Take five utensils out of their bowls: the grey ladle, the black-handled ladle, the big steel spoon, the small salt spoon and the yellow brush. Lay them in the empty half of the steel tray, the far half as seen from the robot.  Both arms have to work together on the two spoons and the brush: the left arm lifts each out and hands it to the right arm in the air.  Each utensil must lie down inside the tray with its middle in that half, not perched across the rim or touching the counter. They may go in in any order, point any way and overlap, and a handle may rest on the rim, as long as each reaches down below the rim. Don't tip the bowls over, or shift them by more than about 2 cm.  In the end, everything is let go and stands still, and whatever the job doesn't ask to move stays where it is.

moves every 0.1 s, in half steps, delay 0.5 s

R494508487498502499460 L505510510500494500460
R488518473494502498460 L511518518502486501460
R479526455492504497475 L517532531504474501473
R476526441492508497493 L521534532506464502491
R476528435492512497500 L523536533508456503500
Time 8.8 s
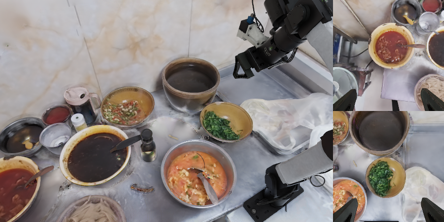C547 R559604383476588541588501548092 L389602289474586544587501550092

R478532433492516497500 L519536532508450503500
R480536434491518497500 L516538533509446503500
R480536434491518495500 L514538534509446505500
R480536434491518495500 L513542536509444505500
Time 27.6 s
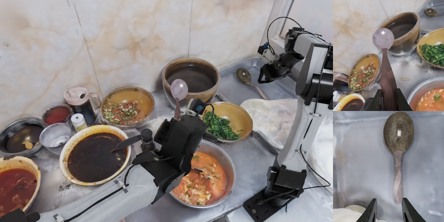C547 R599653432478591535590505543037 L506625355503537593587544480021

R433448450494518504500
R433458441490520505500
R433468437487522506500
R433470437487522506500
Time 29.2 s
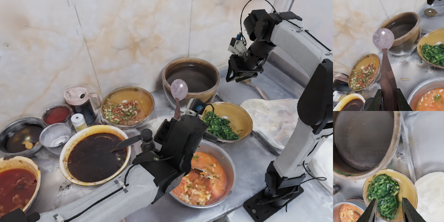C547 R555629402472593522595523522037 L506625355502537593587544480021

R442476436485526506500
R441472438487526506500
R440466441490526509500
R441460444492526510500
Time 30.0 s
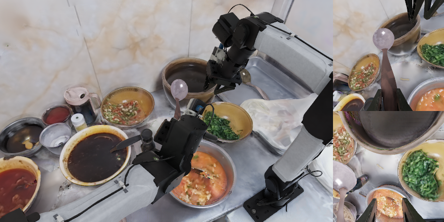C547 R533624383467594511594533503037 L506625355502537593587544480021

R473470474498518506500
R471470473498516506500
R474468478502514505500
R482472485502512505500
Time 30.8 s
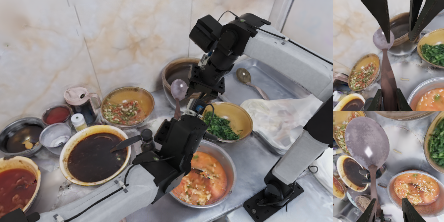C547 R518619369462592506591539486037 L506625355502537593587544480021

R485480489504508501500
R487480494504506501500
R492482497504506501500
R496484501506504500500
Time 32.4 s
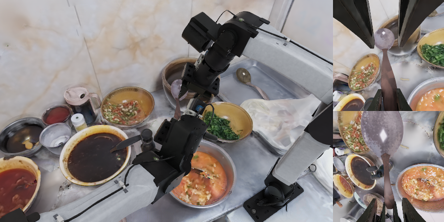C547 R513615366460591508589541480037 L506625355502537593587544480021

R484530497504488499500
R492542493502488494500
R496542494502490494500
R498538495502490494500
R502530494499492496500
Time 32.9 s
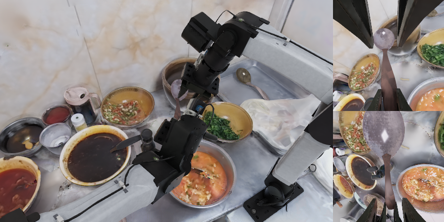C547 R512615366459591509588542481037 L506625355502537593587544480021

R502528494499494496500
R501530496499494496500
R499532496499494496500
R501532496499496496500
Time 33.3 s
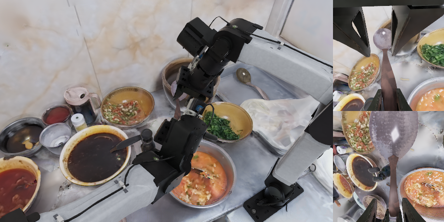C547 R509618366457590510589544485037 L506625355502537593587544480021

R504528495499496496500
R506524494498496495500
R506518494498496495500
R506518494498496495500
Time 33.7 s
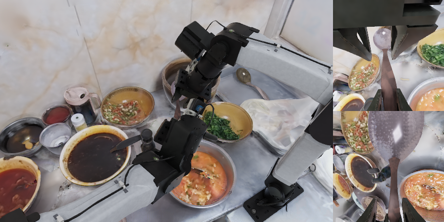C547 R508620366457590510589544486037 L506625355502537593587544480021

R506516494499496496500
R506516494499496496500
R506514496
R503508497
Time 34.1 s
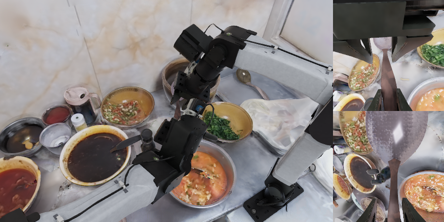C547 R507622366457590510589544487037 L506625355502537593587544480021

hold
hold
hold
hold
hold
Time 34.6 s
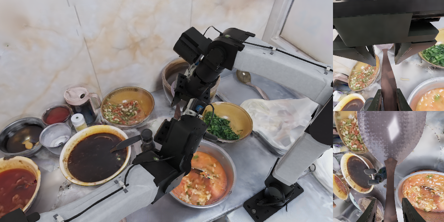C547 R508624366459591509590542487037 L506625355502537593587544480021

R500498500500500500462
R500498500500500500462
R500500500500500500486
R502500501498500499486
R502500501498500499486
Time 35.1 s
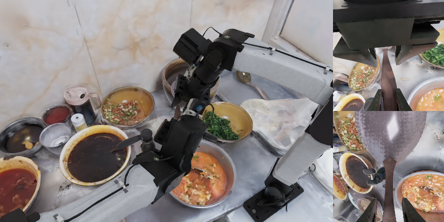C547 R508624366459591509590542488037 L506625355502537593587544480021

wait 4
L498500499500498500514
L498500499500498500511
L499498497500498500509
R494496504
R499494521 L496494480
R505490535 L493488464499498497500
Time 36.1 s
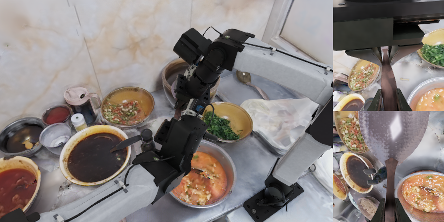C547 R508624366459591509590542489015 L506625355503537593587544480021

R524492553505496498490 L468490457492492493500
R539498560506492496490 L444492453488484485500
R551504560507486492490 L419494470486476478500
R555506561510482491490 L408500484484472473500
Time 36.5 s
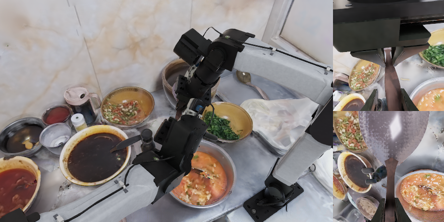C547 R508624365460591508591541489015 L506625355502537593587545480032

R554506559510480491490 L400512495482470473500
R555506557510478491490 L401516498483470471500
R556506557510478489490 L409514494483472469500
R558508558510478489490 L413512494483474469500
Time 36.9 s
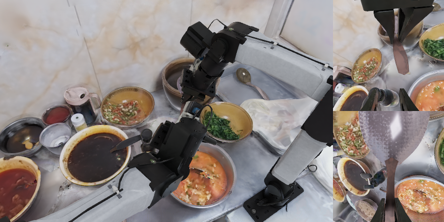C547 R514624373462592509591539489015 L502624351498541591588543482032

R558508560510478489490 L415510494484474467500
R560508561510478489490 L417508495484474467500
R562508561510478489490 L419502496484474465500
R564510560511478487490 L422494499486474466500
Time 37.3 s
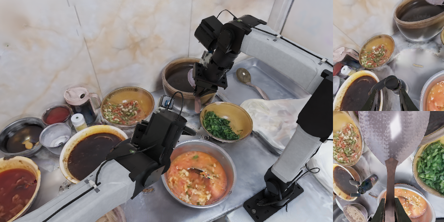C547 R525625382467594510594533496015 L486626351487550585594534494032

R566510561511480487490 L423490501489472464500
R566510561511480485490 L426492500488472466500
R566510561511480485490 L426500500486474468500
R566510561510480484490 L426506500486474468500
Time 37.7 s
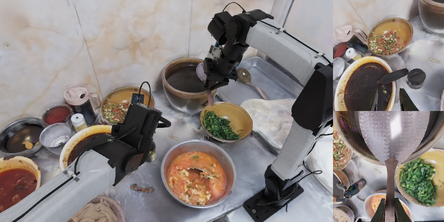C547 R535626391471595510596528506015 L470631351479562576597525507032

R568512559510480484490 L427518503483474469500
R568512559510480484490 L430528501481474470500
R570512560510480484490 L430536501479474469500
R570510562509480486490 L430536499481474470500
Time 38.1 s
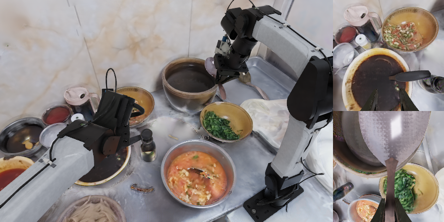C547 R544628399475596512596523514015 L457632351475570567597516520032

R570512560507482486490 L432536500481474470500
R568514559507482486490 L433538498481474470500
R563526557505482485490 L436542497481474470500
R557536555503484484490 L436544495481474470500
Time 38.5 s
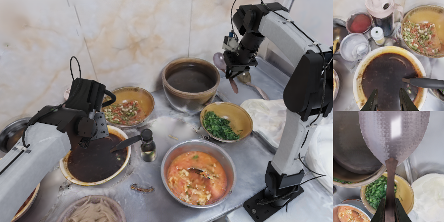C547 R557629409482597516596514524015 L441632351474579556593505536032

R540556550498486487490 L449538495484478473500
R526570547496490488490 L461534495487480477500
R513580536491494490490 L485524495491488482500
R505586529488498492490 L499516496496494488500
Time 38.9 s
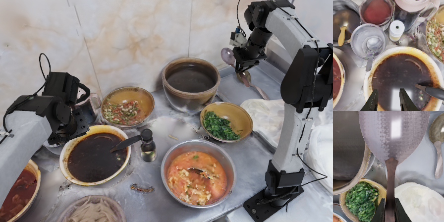C547 R568631418487597518594507532015 L427636352475587543587500550032

R500590523488500492490 L508512494497498490500
R496594518487502494490 L508510494496498492500
R497598508487502494490 L506510494496498492500
R494598498487502495490 L506510494496498492500
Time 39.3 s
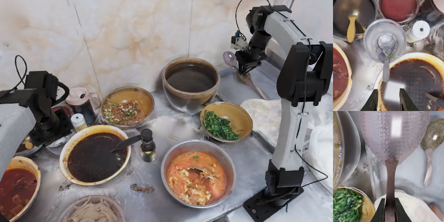C547 R574640426491598517592501539015 L417641351479592533579496561032

R492582491487502495490 L504510495496498494500
R491570489488502498490 L501508496
R492562491492502499490 L501506498
R493560489492502499490 L498502499
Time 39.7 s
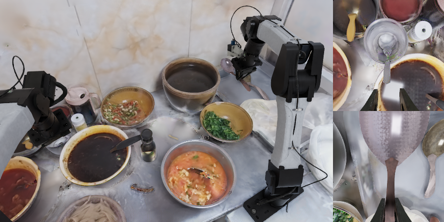C547 R575650430494599514592500539015 L417641351480592533579495562032

R494556485492502499490
R494550485492502499490
R494546487492502499490
R494544487492502499490
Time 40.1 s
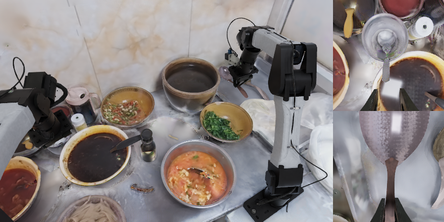C547 R575661432496599511592499540015 L418642351482593531578494562032

R494546487492502499490
R494548485492502499490
R494544487492502499490
R494538485492502499490
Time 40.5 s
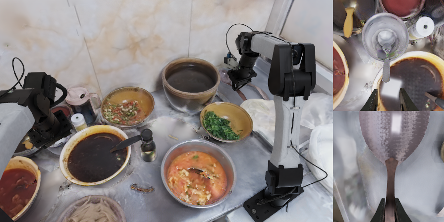C547 R575665432496599511592499540015 L418642351483593531578494563032

R494532487492502499490
R494530487492502499490
R494528487492502499490
R494528487492502499490
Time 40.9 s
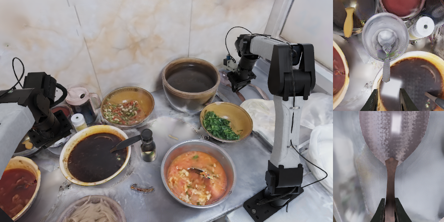C547 R575668432496599512592499540015 L418642351483594531578494563032

R493524489494502500490
R496514492
R499506497
hold
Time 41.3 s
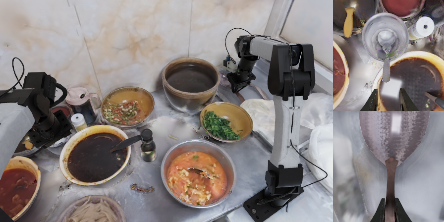C547 R575669432496599511592499540015 L418642351483594531578494563032

hold
hold
R501500498498500499514 L497504501
R501498498498500499513 L497510503
